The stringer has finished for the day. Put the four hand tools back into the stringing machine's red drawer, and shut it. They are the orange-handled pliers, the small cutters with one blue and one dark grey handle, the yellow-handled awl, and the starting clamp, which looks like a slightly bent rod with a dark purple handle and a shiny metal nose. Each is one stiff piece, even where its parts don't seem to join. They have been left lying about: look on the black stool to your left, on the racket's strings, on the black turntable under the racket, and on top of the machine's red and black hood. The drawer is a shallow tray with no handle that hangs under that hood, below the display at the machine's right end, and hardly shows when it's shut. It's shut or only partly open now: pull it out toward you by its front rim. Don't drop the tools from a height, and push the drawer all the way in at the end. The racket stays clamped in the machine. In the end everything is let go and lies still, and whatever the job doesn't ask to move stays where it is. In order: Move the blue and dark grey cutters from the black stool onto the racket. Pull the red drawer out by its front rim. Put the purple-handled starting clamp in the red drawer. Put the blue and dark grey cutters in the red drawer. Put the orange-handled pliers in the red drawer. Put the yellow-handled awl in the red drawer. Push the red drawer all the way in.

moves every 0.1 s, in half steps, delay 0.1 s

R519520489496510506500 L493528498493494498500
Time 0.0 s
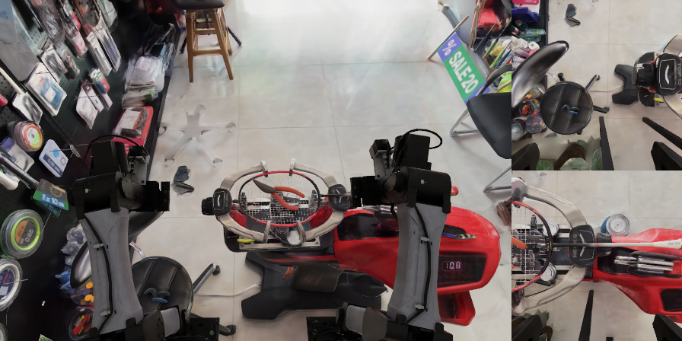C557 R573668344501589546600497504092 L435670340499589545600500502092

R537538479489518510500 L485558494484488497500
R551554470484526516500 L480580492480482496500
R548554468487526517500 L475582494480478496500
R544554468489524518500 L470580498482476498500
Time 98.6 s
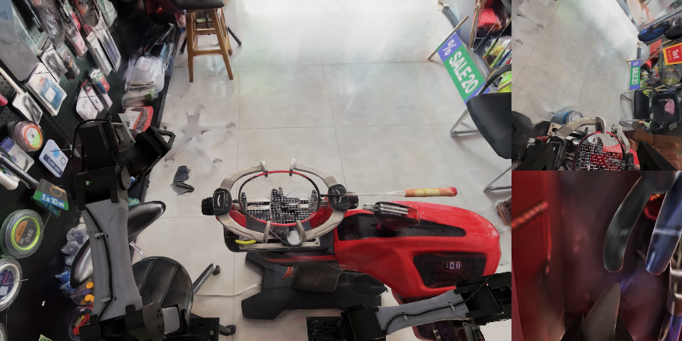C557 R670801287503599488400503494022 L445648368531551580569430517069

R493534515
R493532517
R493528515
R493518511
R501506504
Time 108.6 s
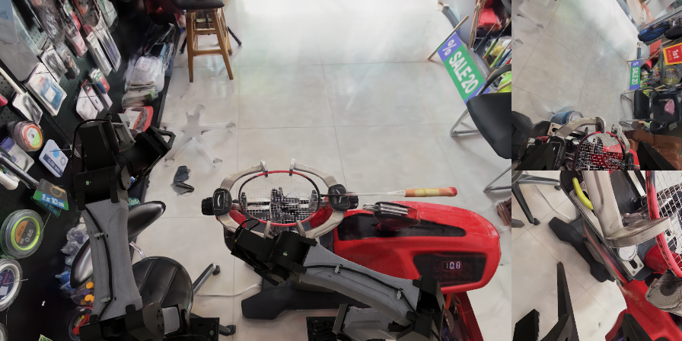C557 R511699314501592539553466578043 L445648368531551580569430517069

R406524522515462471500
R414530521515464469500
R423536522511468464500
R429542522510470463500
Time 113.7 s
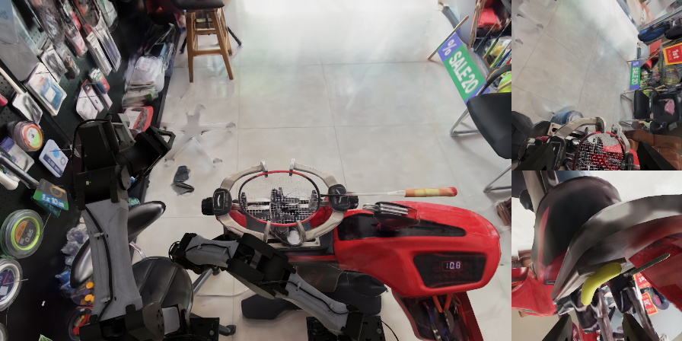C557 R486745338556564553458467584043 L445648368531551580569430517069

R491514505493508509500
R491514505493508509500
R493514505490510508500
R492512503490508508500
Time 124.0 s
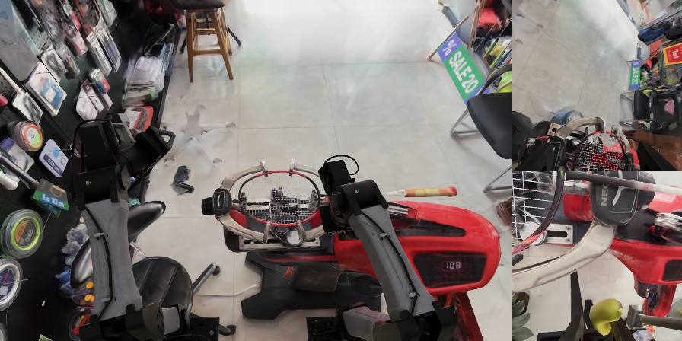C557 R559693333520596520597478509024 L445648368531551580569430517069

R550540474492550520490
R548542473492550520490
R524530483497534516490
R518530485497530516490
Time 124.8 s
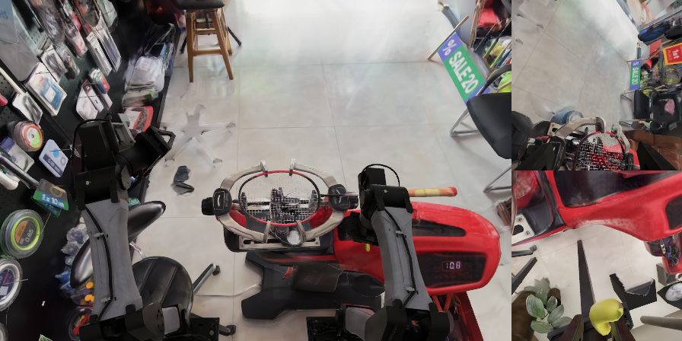C557 R576701324519598501593482469024 L445648368531551580569430517069

R503524497500516513490
R506524498500518513490
R504524499499516511490
R502524499499516511490
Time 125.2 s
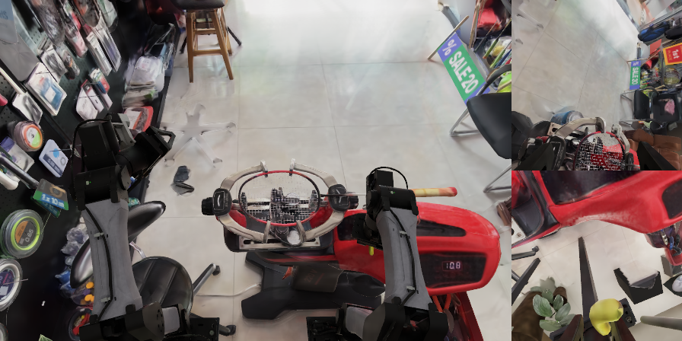C557 R578702322518598498591483462024 L445648368531551580569430517069

R502526499499514511490
R504526499499516511490
R501526502499512511490
R496522508501508510490
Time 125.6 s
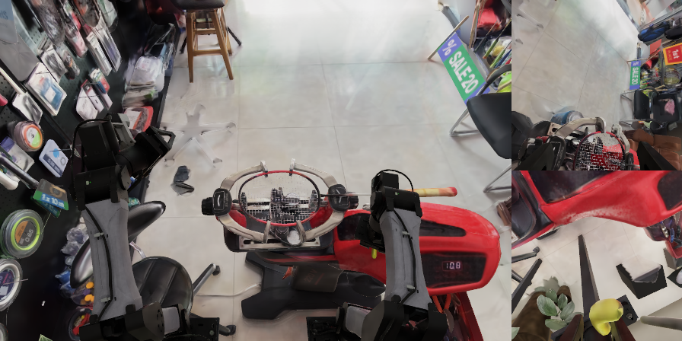C557 R580703320517598496588482457024 L445648368531551580569430517069

R493520509501506510490
R491520511501504510490
R491520511501504510490
R493516511503504509490
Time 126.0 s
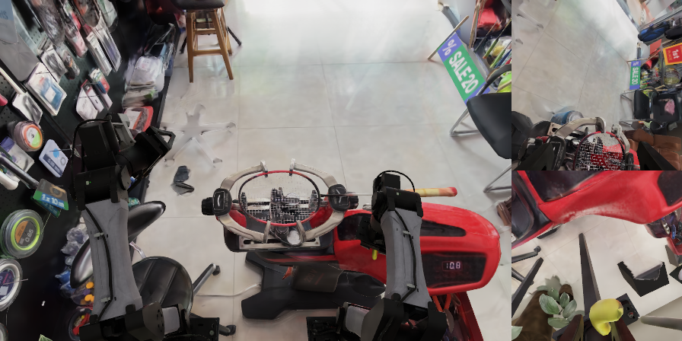C557 R581704320516599494588483455024 L445648368531551580569430517069

R496508514506502504490
R498502513507500502490
R499500511
R500500506
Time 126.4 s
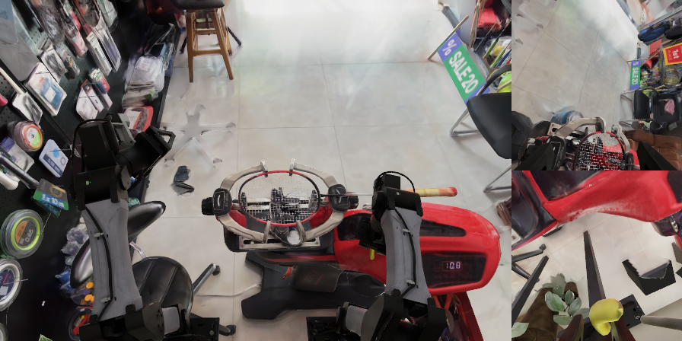C557 R580706321513599495588486454024 L445648368531551580569430517069

hold
hold
hold
hold
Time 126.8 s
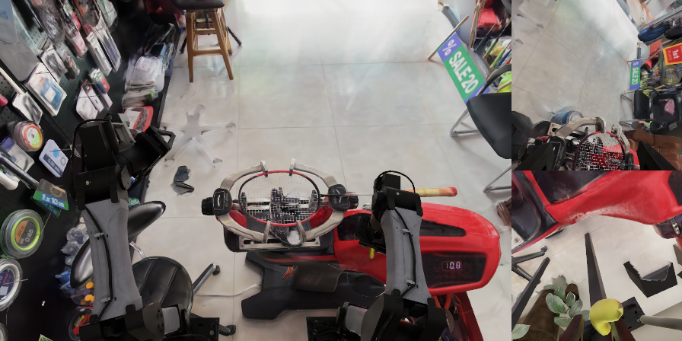C557 R580706322512599496588487454024 L445648368531551580569430517069

R520512485494516502490
R539524472490532501490
R556534460484544503490
R558536459482548504490
R560534458482548504490
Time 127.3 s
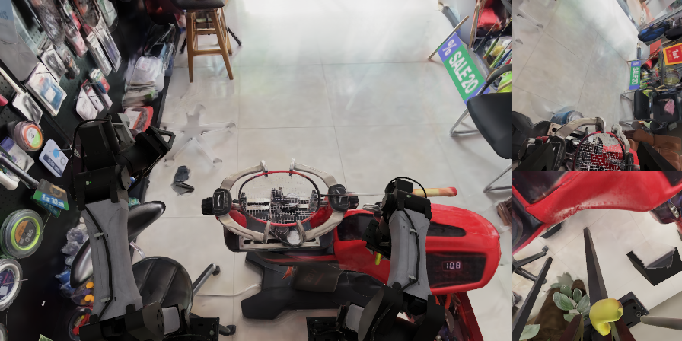C557 R586710317509599489579486440024 L445648368531551580569430517069

R560534454482548502490
R561532449480548503490
R561532445477548502490
R564532440477548502490
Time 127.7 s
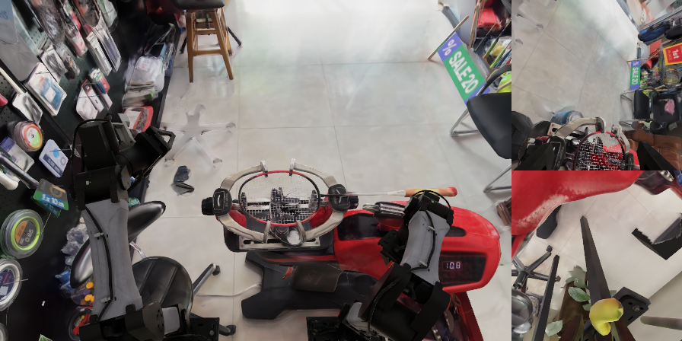C557 R595715310501598479561483422024 L445648368531551580569430517069

R564530435477546502490
R563530432477546502490
R561530430475544502490
R542518451481530500490
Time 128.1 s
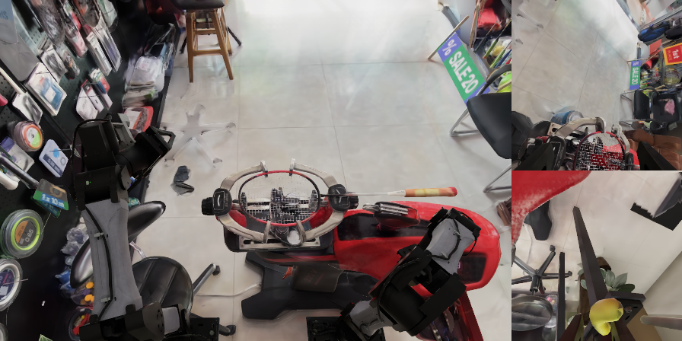C557 R605722300490595471538477411024 L445648368531551580569430517069

R542516451483530500490
R547516446483532500490
R543512453485528499490
R547518448483532500490
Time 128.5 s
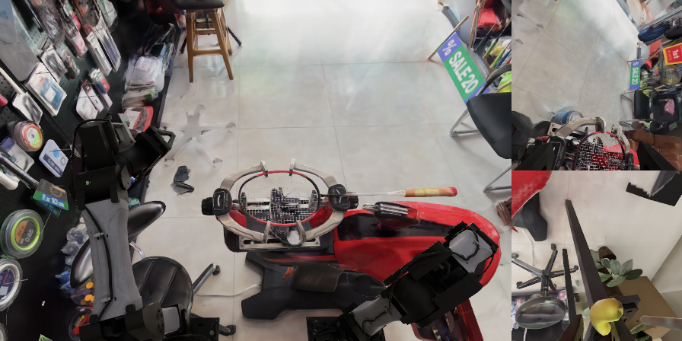C557 R610727292480592467522471407024 L445648368531551580569430517069

R549520445485534499490
R543516453487528500490
R543524447487532500490
R543528447487534500490
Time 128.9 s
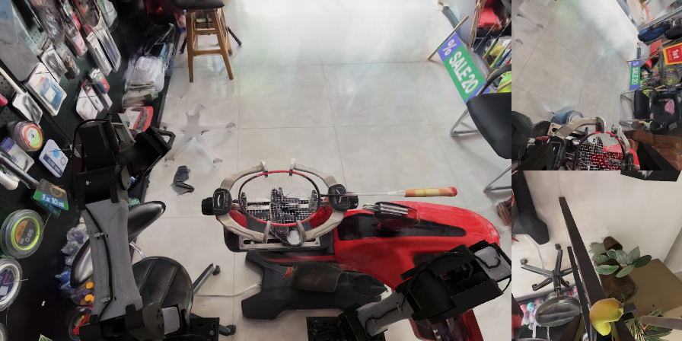C557 R615732285472590468505468406024 L445648368531551580569430517069

R536524458487528500490
R537532453489534499490
R539540455491538499490
R536532464493530498490
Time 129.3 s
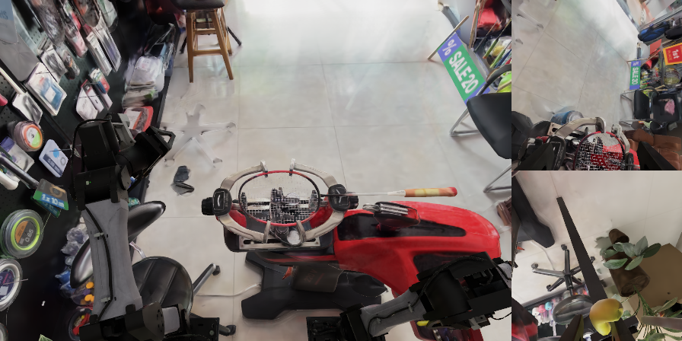C557 R619738278465589471489465407024 L445648368531551580569430517069

R538542468497536497490
R538550476501540496490
R533540486501530497490
R534550495504536494490
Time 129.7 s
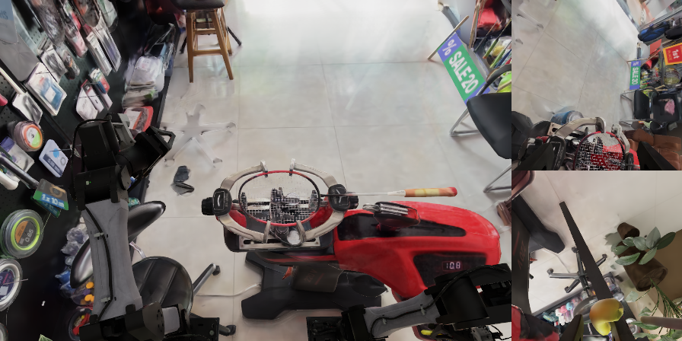C557 R624746273461589477471464411024 L445648368531551580569430517069

R540554505510540492490
R534542507508532493490
R539550514512534492490
R545554525515538488490
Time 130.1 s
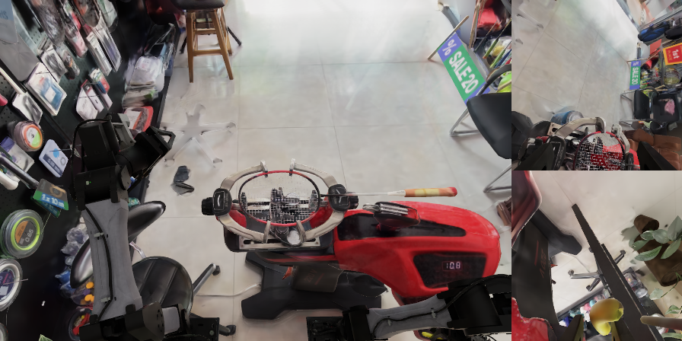C557 R628754272461591486456468416024 L445648368531551580569430517069

R541546526514532491490
R545550533518534490490
R548552541519534487490
R547548539519532489490
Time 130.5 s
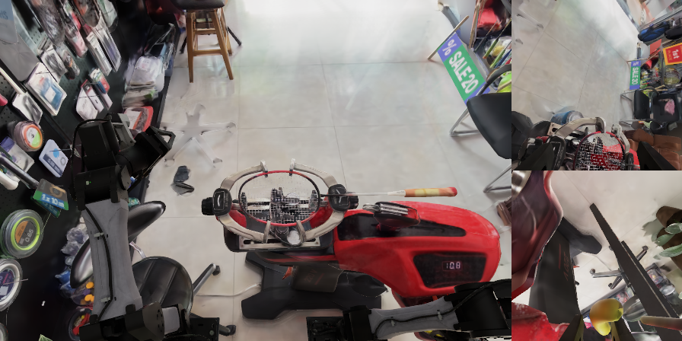C557 R632762276465594499442477422024 L445648368531551580569430517069

R548550547521532488490
R552550554523532488490
R554548558525530487490
R553552562526528489490
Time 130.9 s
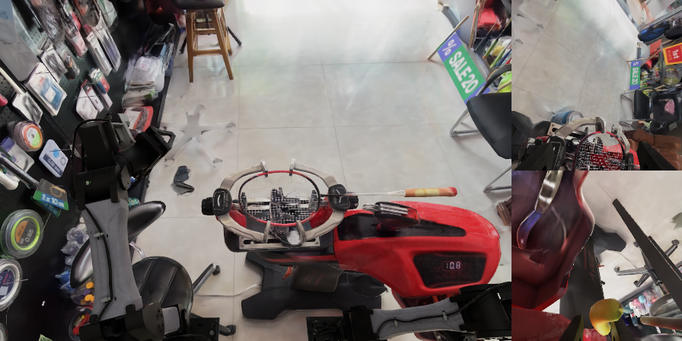C557 R638771282471595512430488430024 L445648368531551580569430517069

R553556566528526490490
R553560573530524490490
R540542560525516491490
R531552546517512494490
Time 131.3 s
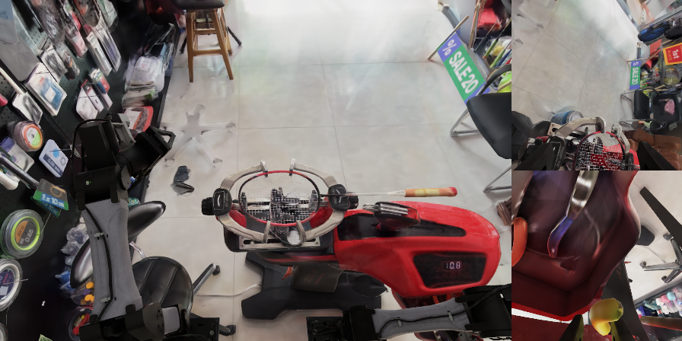C557 R643780289478594526421499438024 L445648368531551580569430517069

R526560533513508495490
R522572526509506497490
R514570523508504499490
R513556519506502498490
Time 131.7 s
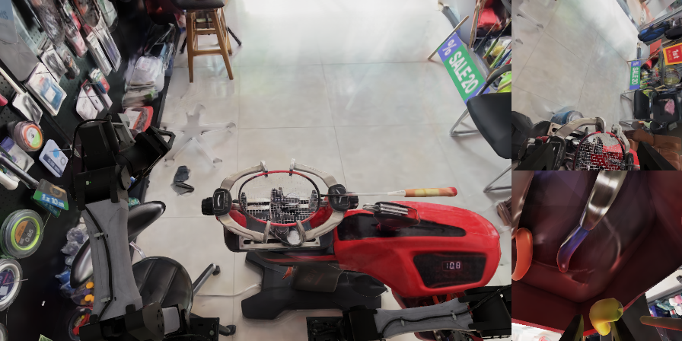C557 R645790293481593531419503442024 L445648368531551580569430517069

R516544516505500496490
R515534514
R511530513
R508526512
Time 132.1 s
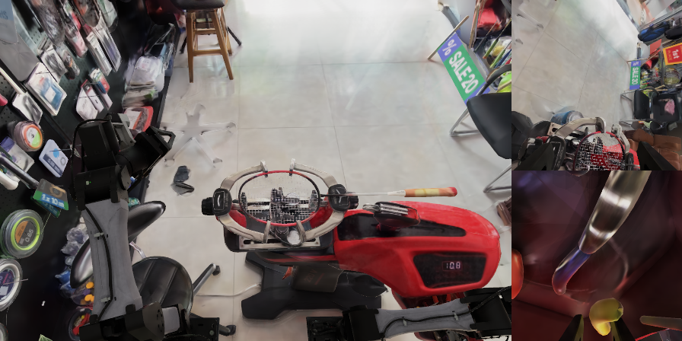C557 R646796293482593532418505442024 L445648368531551580569430517069

R504526511
R504524511
R504524511
R504522511
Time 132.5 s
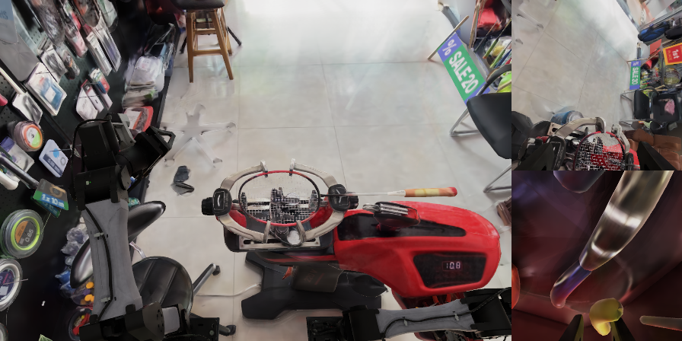C557 R646800293483593532418505442024 L445648368531551580569430517069

R502516512
R502512512
R502508512
R499508511
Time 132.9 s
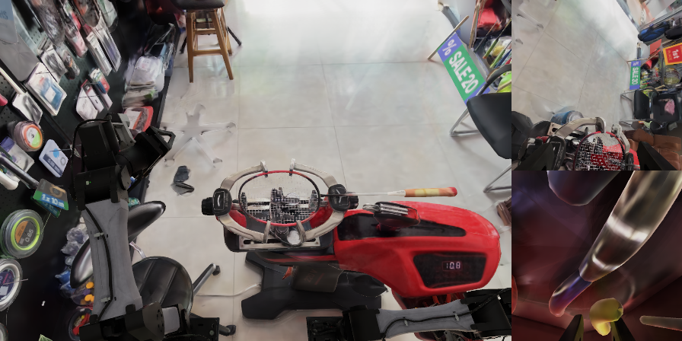C557 R647801293484593532418506442024 L445648368531551580569430517069

R499508511
R499508511
R497506510
R496502506
R495498504
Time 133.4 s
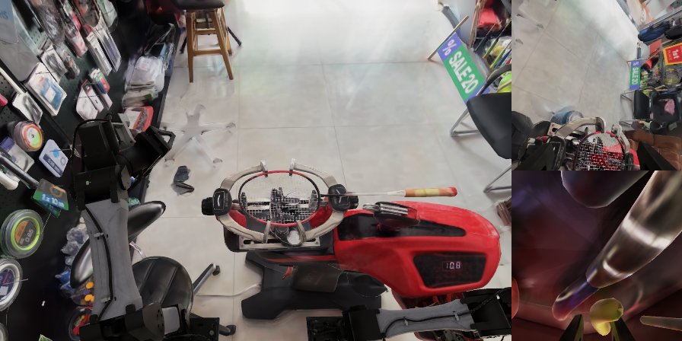C557 R647802295483593533419506442024 L445648368531551580569430517069

R496498501
R496500499
R493500498
R493500498
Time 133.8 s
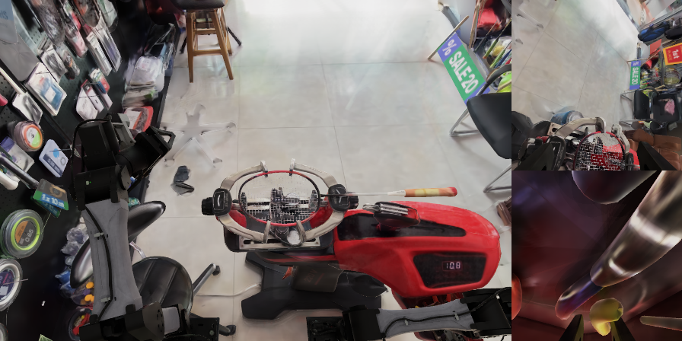C557 R648802295484593534419507442024 L445648368531551580569430517069

R493500498
R493500498
R493500498
R496500499
hold
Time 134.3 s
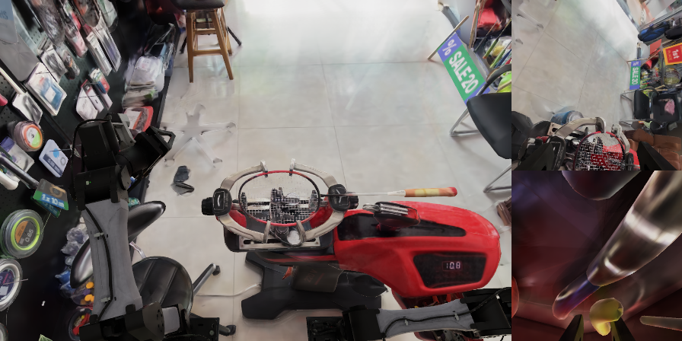C557 R647802295483593534419506442024 L445648368531551580569430517069

hold
hold
hold
R500500500500500500514
R500500500500500500512
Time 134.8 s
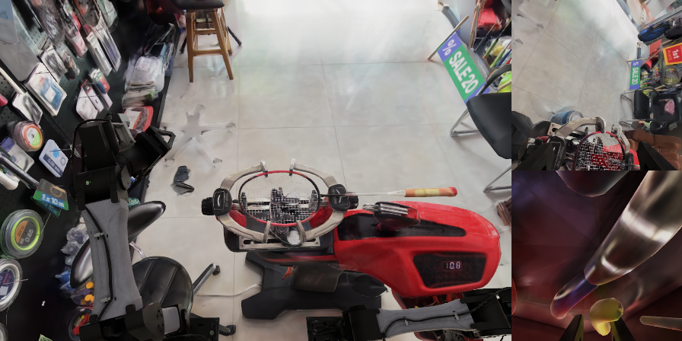C557 R647802295482592534419506442024 L445648368531551580569430517069

R500500500500500500511
hold
hold
hold
